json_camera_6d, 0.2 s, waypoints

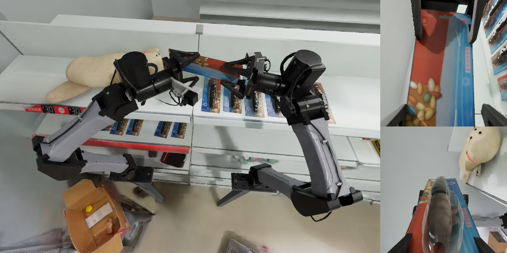R 108 -153 489, -95 -27 15, 0 48 88, 61. L 15 -177 503, 85 -44 28, 2 55 83, 82. Camera 842, 1 -51 -86
{"right": {"position": [0.108, -0.153, 0.489], "rotation": [0.305, -0.834, 0.460, -0.001, 0.483, 0.876], "gripper": 0.061}, "left": {"position": [0.015, -0.177, 0.503], "rotation": [0.523, 0.706, -0.478, 0.016, 0.552, 0.833], "gripper": 0.082}}

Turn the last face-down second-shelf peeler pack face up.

{"right": {"position": [0.106, -0.145, 0.486], "rotation": [0.265, -0.825, 0.498, -0.006, 0.515, 0.857], "gripper": 0.021}, "left": {"position": [0.003, -0.171, 0.502], "rotation": [0.521, 0.735, -0.433, -0.013, 0.514, 0.857], "gripper": 0.092}}
